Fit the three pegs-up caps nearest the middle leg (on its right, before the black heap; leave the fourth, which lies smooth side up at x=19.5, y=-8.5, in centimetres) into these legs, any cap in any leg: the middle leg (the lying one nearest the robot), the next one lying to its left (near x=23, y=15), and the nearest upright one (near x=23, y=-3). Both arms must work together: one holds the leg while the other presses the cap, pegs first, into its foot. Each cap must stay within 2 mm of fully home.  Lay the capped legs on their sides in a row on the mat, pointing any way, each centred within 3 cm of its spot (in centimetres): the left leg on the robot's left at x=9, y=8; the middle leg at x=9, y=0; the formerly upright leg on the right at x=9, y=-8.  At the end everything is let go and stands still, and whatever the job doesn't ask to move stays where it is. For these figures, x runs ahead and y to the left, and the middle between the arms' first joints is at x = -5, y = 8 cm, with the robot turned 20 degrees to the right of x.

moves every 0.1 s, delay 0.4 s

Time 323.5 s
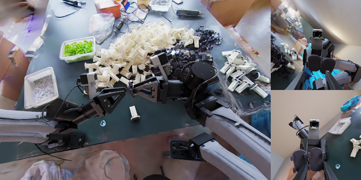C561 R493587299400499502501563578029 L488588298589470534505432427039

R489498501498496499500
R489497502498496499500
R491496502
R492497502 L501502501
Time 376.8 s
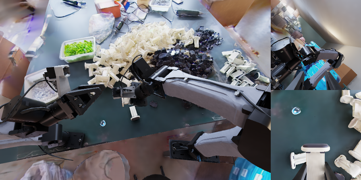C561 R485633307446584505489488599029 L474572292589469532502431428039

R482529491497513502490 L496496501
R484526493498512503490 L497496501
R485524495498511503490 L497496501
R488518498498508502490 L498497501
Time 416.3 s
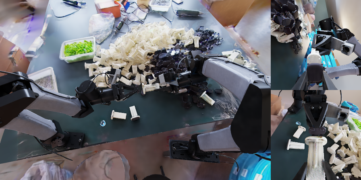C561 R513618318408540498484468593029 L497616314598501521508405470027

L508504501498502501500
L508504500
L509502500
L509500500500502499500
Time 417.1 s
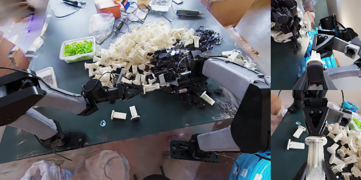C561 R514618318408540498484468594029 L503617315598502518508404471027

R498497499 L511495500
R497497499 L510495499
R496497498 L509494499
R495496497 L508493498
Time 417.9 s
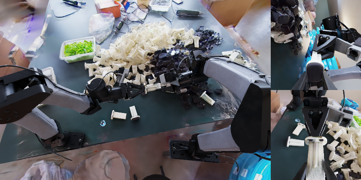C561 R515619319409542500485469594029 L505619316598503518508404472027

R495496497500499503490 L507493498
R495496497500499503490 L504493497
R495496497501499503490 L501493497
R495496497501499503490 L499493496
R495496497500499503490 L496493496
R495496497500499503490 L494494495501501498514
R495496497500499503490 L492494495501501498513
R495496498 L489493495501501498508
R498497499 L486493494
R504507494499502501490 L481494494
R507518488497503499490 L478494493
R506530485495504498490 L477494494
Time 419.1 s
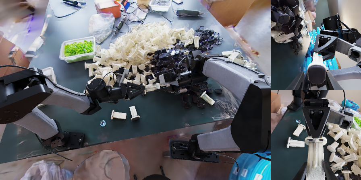C561 R514619318409542498484468593029 L505619316598504518509404472039

R503537487494505496490 L478491494502502497500
R502528495497504496490 L483491494502502497500
R501528499497505495490 L485490493502502497500
R500530501498505494490 L484491493502502497500
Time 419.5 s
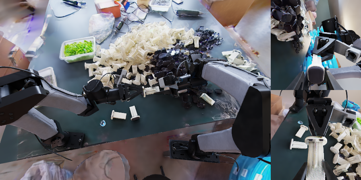C561 R514621314409540497484471594029 L502620315598505519510404473039

R499536497495505493490 L486492494502502497500
R499537499494506492490 L488493495502502497500
R500534503497507491490 L491493495502503497500
R501534505499507491490 L492492494502502497500
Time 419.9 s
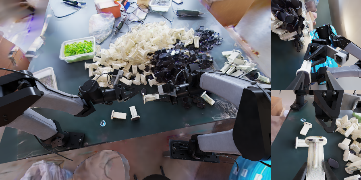C561 R514630310409540498488478597029 L498619314598505519510404473039

R502531506499507491490 L492492495502502497500
R503529508500508491490 L492492495502502497500
R503522509500506493490 L493492496502502497500
R504521508499506493490 L496493497502501497500
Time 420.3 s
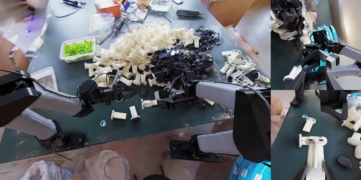C561 R512639306410543499492485598029 L497619314598505519510404473039

R504520509498505493490 L498496498
R504521506497504493490
R504521505495504493490
R504521504494503493490
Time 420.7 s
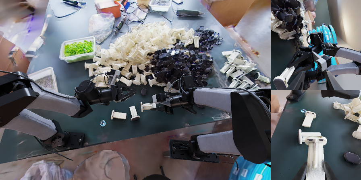C561 R511645306411546502496487599029 L495618313598503518508404472039

R504521503493503493490 L500502501
R504521503493502493490 L500502501
R504520504494502493490
R504517505496502493490 L500502501
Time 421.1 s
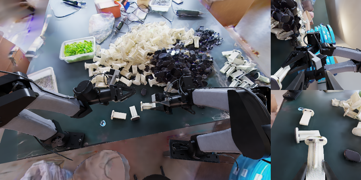C561 R511647307412547503498490599029 L495617313599501517506405471039

R504514507498502494490
R504511508500501494490
R504511508500501495490
R504510508500501495490
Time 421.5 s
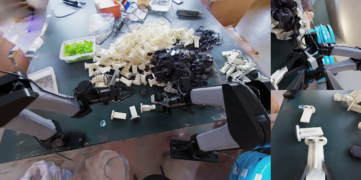C561 R511650306413549500499497600029 L495617313599501517506405471039

R504510508501501495490
R504507508502501495490
R503504507502501497490
R502502504
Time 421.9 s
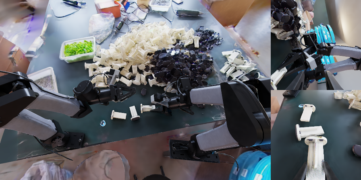C561 R511652305413549500499499600029 L495617313599501517506405471039

R501501502
hold
hold
R500500500500500500518
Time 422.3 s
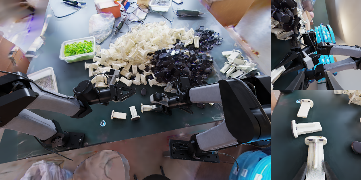C561 R512653307415553501500499600029 L495617313599501517506405471039

R500501500500500500518
R500500500500500500512
hold
hold
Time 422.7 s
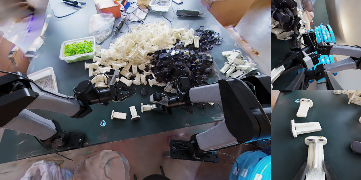C561 R512653307415553501500498600031 L495617313599501517506405471039

hold
R506486499
R513473499
R518454498
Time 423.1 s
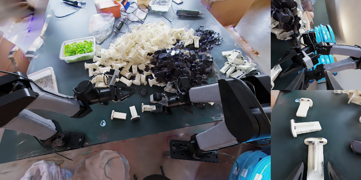C561 R512654307415553501500498600046 L495617313599501517506405471039

R521442493
R516449485496497500500
R511461478493496501500
R505479475491496501500
R502488478492497501500
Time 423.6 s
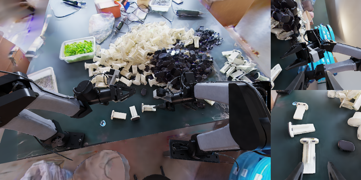C561 R516645312416553506502493600046 L495617313599501517506405471039

R500492483495498501500
R499493487497499501500
R500493490
R500493491
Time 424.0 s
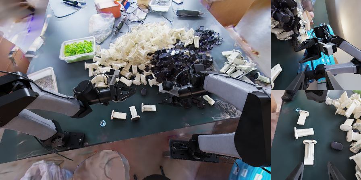C561 R520635311416554504501494600046 L495617313599501517506405471039

R500495492
R499497494
R499498497
hold
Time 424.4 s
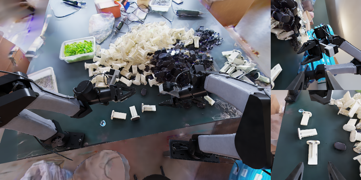C561 R520634309416554502500496600046 L495617313599501517506405471039

hold
hold
hold
hold
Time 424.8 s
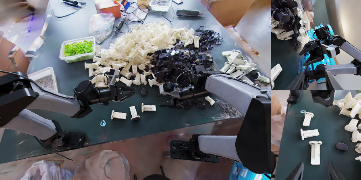C561 R520633307416554501500498600046 L495617313599501517506405471039

hold
hold
hold
hold
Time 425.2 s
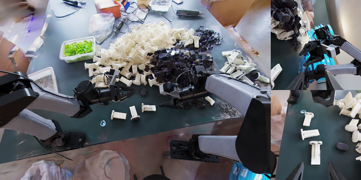C561 R520633307416554501500498600046 L495617313599501517506405471039

hold
hold
hold
hold
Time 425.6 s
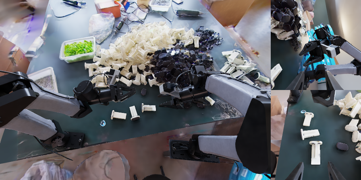C561 R520633307416554501500498600046 L495617313599501517506405471039

hold
hold
hold
hold
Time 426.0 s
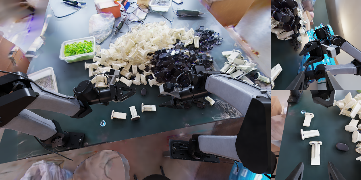C561 R520633307416554501500498600046 L495617313599501517506405471039

done
